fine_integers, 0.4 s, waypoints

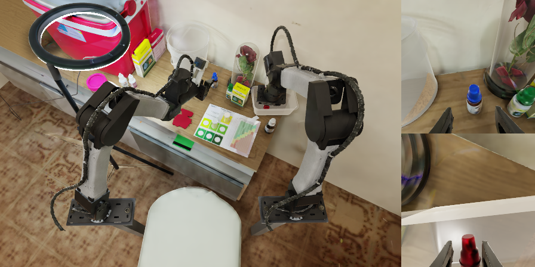R 396 -270 29, 26 -3 -97, -13 -99 -1, 34. L 468 -41 93, 75 -59 -31, -62 -79 0, 48. Camera -147 -20 827, 46 1 -89, -1 -100 -1
39649,-27031,2879,30979,-2061,4072,3364,46764,-4136,9293,21482,-7430,15575,4806

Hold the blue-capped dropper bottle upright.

39262,-25622,11848,30632,-696,9119,3420,46527,-4403,8799,21717,-7372,15397,4808
